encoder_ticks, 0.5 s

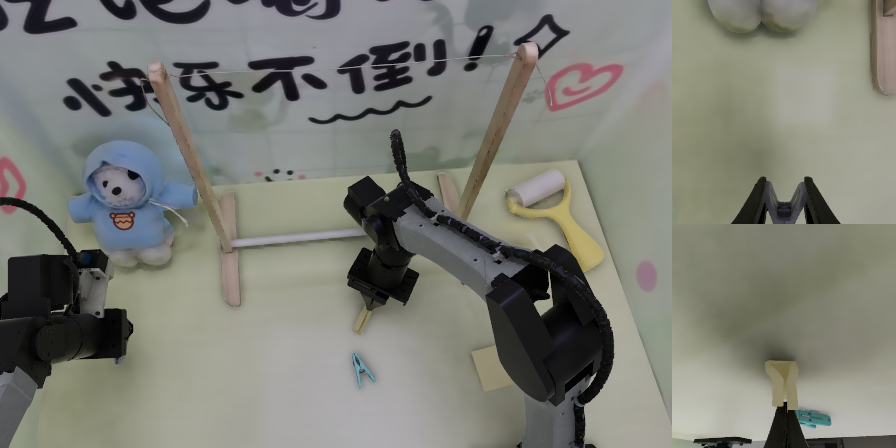R joints 31 117 85 -65 -18 60, 272 -87 33, -27 20 -94, -51 -86 -4, 1. L joints 2 66 49 -55 5 3, 238 304 110, 31 -8 -95, -4 -100 7, 27. Camera 32 -18 852, 43 -2 -90, -7 -100 -1
2399,3384,3012,1309,1840,2728,1,2072,2795,2601,1422,2106,2083,27

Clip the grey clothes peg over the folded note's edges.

2399,3384,3011,1309,1840,2728,0,1817,2671,2523,1535,2038,1883,24
